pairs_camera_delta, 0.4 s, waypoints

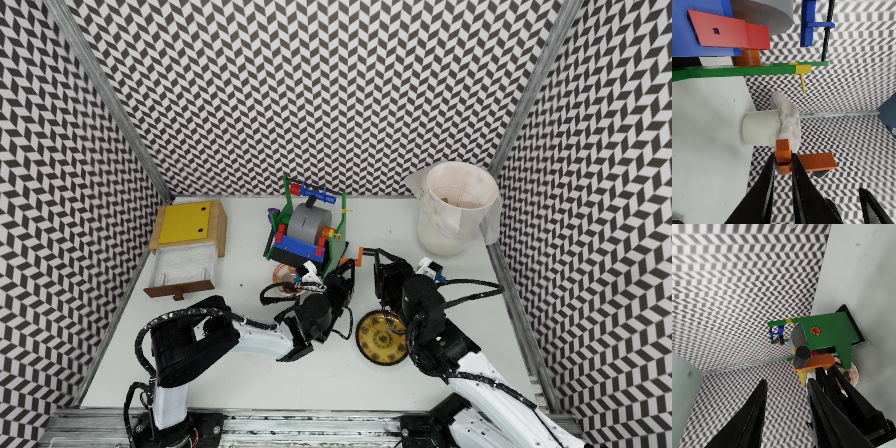R 97 82 741, -33 -58 74, 3 78 62, 41. L 37 105 824, 43 -72 55, 1 -60 -80, 18. Camera 887, -1 -63 -78

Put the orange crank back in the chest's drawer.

R: position x=-20 y=+23 z=+28 rotation rx=-1.5 ry=+6.7 rz=-12.4 grip=-5 | L: position x=-65 y=+4 z=+3 rotation rx=-10.6 ry=+0.0 rz=-2.3 grip=-18
